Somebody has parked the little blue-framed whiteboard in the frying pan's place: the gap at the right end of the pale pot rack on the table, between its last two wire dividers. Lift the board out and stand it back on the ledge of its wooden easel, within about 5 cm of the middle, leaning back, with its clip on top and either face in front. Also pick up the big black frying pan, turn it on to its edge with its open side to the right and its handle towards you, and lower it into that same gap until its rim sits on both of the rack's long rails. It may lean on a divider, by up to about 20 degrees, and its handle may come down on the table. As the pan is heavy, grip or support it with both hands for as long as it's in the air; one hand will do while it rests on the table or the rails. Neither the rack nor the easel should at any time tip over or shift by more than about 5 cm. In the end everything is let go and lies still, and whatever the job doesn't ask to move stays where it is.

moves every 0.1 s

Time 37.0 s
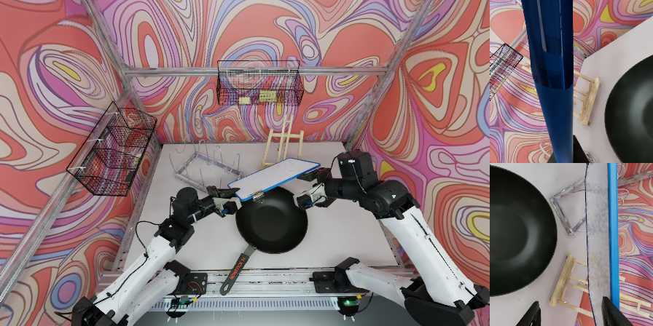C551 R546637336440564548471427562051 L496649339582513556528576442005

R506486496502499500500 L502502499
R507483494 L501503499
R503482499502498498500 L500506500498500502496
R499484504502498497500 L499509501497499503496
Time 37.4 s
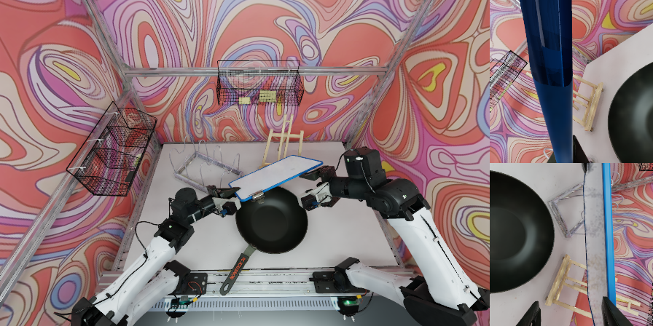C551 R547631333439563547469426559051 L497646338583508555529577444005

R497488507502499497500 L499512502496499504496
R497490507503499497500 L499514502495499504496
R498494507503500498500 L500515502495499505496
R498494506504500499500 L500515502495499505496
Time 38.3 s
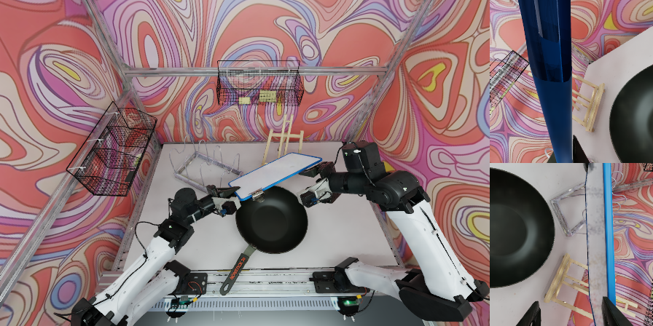C551 R546630334441566546466428560051 L496646338583508555531577444005

R498495506504500501500 L500515501496499505496
R498494505504500501500 L500514501496500505496
R498493506504501501500 L499513502496500504496
R498493506504501501500 L499513502497500504496
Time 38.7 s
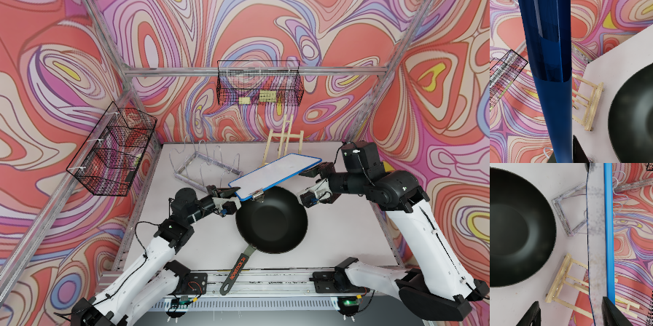C551 R546630334441567545465428560051 L497647338583509556530577443005

R498493506504500502500 L499512502497500504496
R498492506505500502500 L499512502497500504496
R498492506505500502500 L499512501497500504496
R498492506505500502500 L499512501497500504496
R498492506504500502500 L499512501497500504496
R498492506504501502500 L499512501497500504496
R498492506504501502500 L499512501497500504496
R498492506504501502500 L499512502497500504496
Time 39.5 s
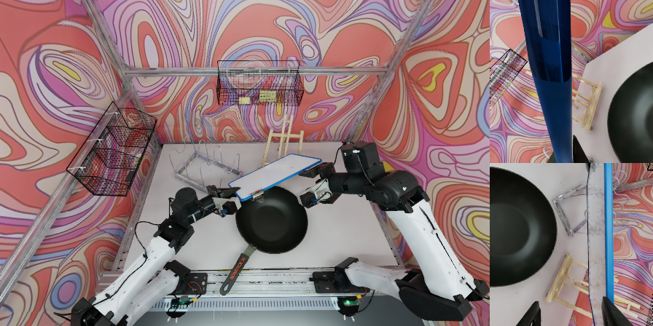C551 R546630334441567545465428560051 L497647338583509555530577443005

R498492507505500502500 L500511501497500503496
R497491507505500502500 L500508500498500502496
L496494505501496497496
R503510495495501497500 L493480510505493494496
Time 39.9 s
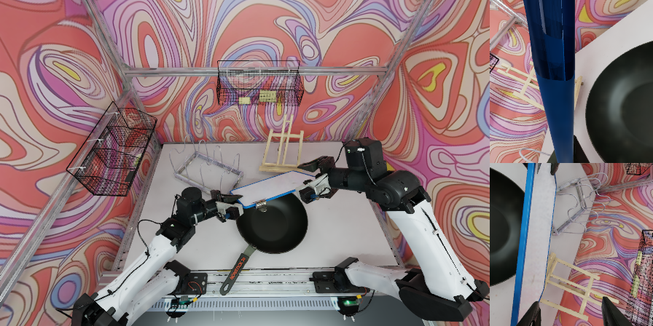C551 R545625337438559551468421553051 L498656335585522548517574435005

R504514494494501497500 L493476512506492492496
R505515493493501496500 L493475513506491492496
R506516493493501496500 L493474513506491491496
R506517492492501496500 L493474514505491491496
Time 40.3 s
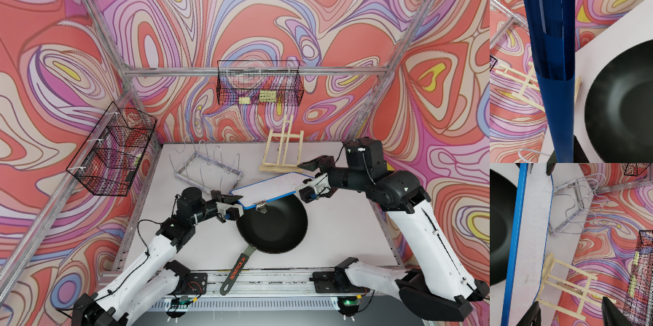C551 R544624338438558552468420551051 L498656335585523547516575436005

R506517492492501496500 L492474514505491491496
R508525489491503497520 L492474514505491491496
R509534486490504499520 L493474514506491491496
R511547483488507501511 L493474513506491491496
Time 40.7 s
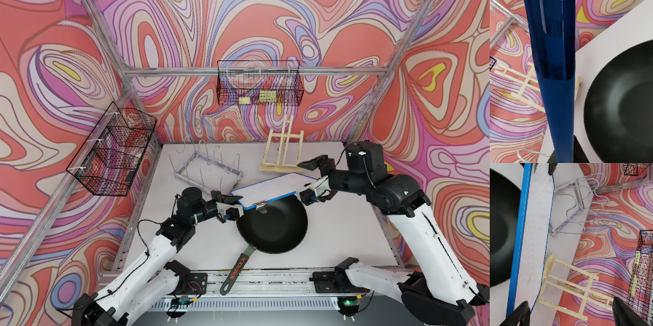C551 R545626337437558552469420551069 L498656335585523547516575435005

R511554482487508503500 L493473514506490491496
R504551490488508503500 L492474514506490491496
R497545500490507501500 L492473514506490491496
R490537509491506500500 L492473515506490491496
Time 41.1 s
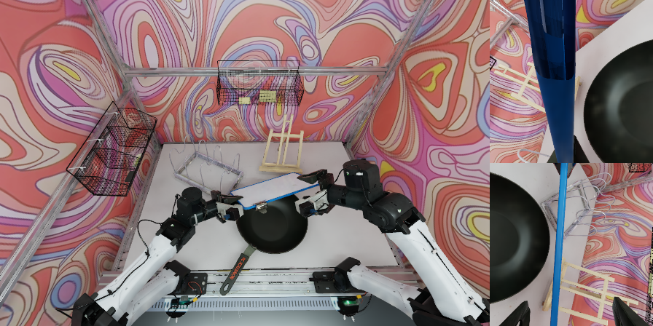C551 R545637333436556553476420555070 L498656335585523547516575435005

R489535513492506498500 L492473515506490491496
R492533512492505497500 L492473515506490491496
R495531509492505497500 L492474515506490491496
R498530507492505496500 L492474515506490491496
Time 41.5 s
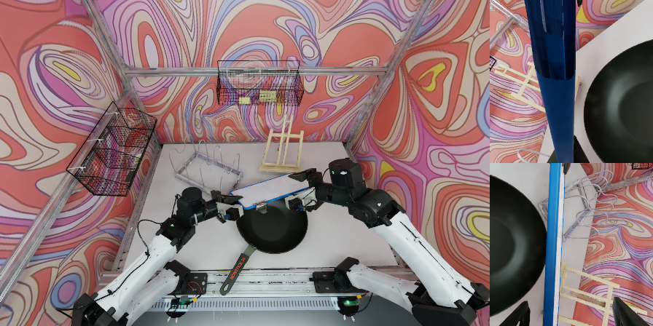C551 R540642338436556553477421556070 L498656335585523547516575435005

R500528503492504496500 L493474514506491491496
R501528502492504496500 L493474513506491491496
R502529501491504495500 L494474513506491491496
R502530501491504495500 L494474513506491491496
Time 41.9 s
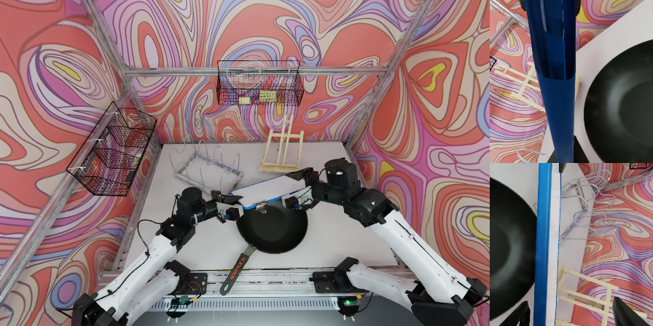C551 R538643340435554553478420555070 L498656335585523547516575435005

R502531501491504495500 L493474513506491491496
R503531500490504495500 L493474513506491491496
R504529498490504494500 L493474513506491491496
R505527497490504494500 L493474513506491491496
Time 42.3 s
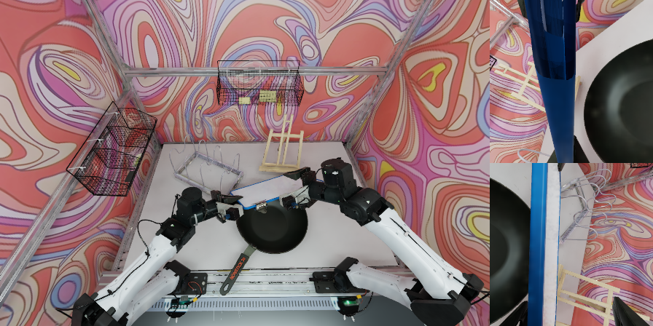C551 R536644341435554554479420556070 L498657335585523547516575435005

R507526496491503494500 L493474513506491491496
R508525496491503495500 L494474513506491491496
R508525496491503495500 L494474513506491491496
R508525495491503495500 L493474513506491491496
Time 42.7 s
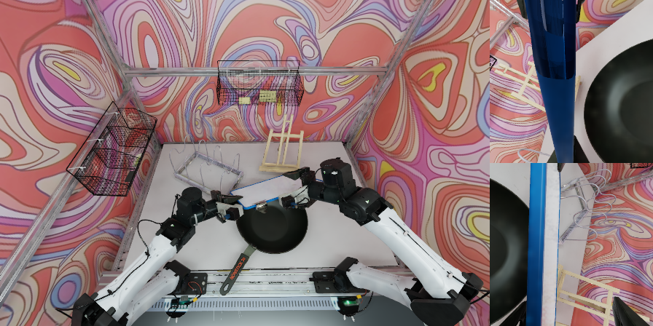C551 R536644341435554554478420556070 L498657335585523547516575435005

R508525495491503494500 L493474513506491491496
R508526495491503494500 L493474513506491491496
R508526495490503494500 L494474513506491491496
R508526495490503494500 L493474513506491491496
R508526495490503494500 L493474513506491491496
R509526495491503494500 L493474513506491491496
R509525495491503494500 L494474513506491491496
R500500500500500500500 L494473513506491491496
R500500500 L494475511506492491496
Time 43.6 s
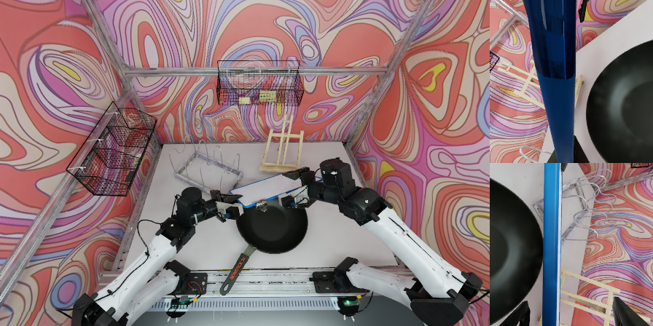C551 R536644341435555554478420556070 L498656336584522549518574436005

L495476510506493492496
R502505498 L495476509506494492496
R503508497497500498500 L495478509506494493496
R503509496496500497500 L496478509506494493496
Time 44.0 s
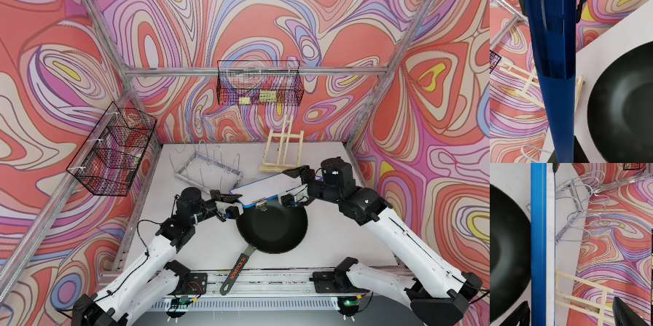C551 R535642342434551555480418553070 L498655336584521549519574436005

R503510496496500497500 L496478509506494493496
R503510496496500497500 L496478509506494493496
R504515495494500496500 L495478509506494493496
R505521495491501494500 L495478509506494493496
R507527495488501493483 L496478509506494493496
R508533494486501491483 L496478509506494493496
